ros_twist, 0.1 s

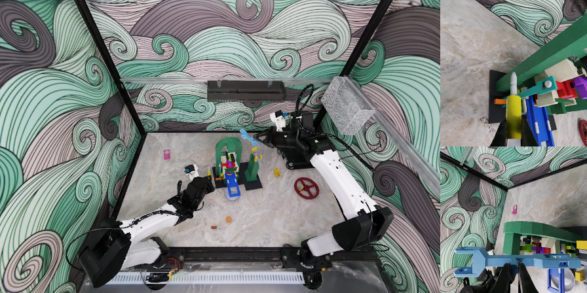R 379 -96 347, 50 74 -44, 22 -60 -77, 10. L 305 111 144, 85 -28 -45, 4 -81 59, 15. Camera -126 57 887, 64 0 -76, 0 -100 0

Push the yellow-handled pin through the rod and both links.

right_twist: {linear: {x: 0.020, y: 0.070, z: -0.060}, angular: {x: -0.12, y: 0.32, z: 0.12}}
right_gripper: {position: 0.000}
left_twist: {linear: {x: -0.047, y: -0.040, z: 0.009}, angular: {x: -0.32, y: -0.09, z: 0.14}}
left_gripper: {position: 0.000}
